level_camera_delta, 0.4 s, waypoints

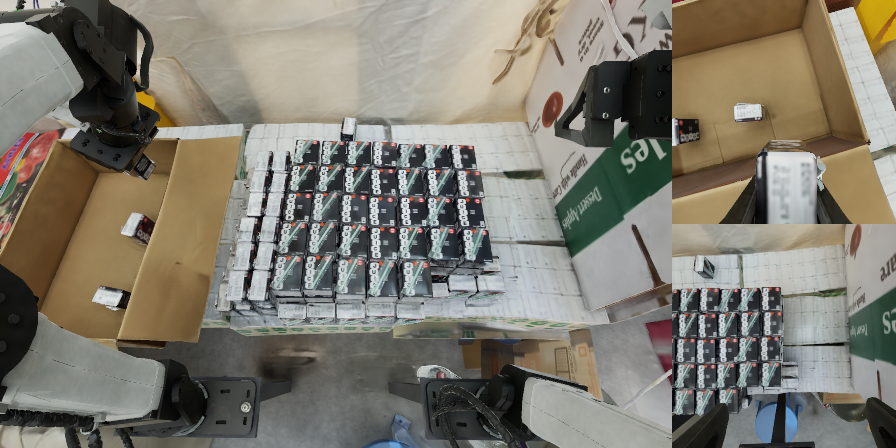R 283 250 230, 1 89 46, 100 0 -3, 94. L -341 403 318, -46 87 18, 31 -3 95, 33. Camera 642, -1 90 43, 100 1 0

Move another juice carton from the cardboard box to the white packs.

R500500500 L628505604509553504495
